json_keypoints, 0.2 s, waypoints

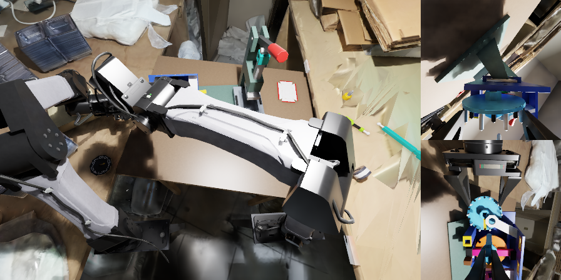R 340 160 191, 67 26 -69, 71 2 70, 8. L 411 218 103, 33 -88 -35, 74 0 68, 65. Camera 32 10 599, 41 -4 -91, -6 -100 1
{"right": {"points": [259.8, 128.3, 274.1, 330.6, 159.7, 181.5, 350.3, 160.3, 200.7]}, "left": {"points": [371.8, 323.1, 145.2, 442.4, 218.1, 131.4, 379.8, 217.9, 74.0]}}

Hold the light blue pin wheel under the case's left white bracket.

{"right": {"points": [259.8, 128.3, 274.2, 333.5, 159.6, 184.3, 347.8, 160.0, 198.3]}, "left": {"points": [370.5, 321.2, 147.8, 426.5, 215.8, 122.4, 396.5, 216.9, 90.0]}}
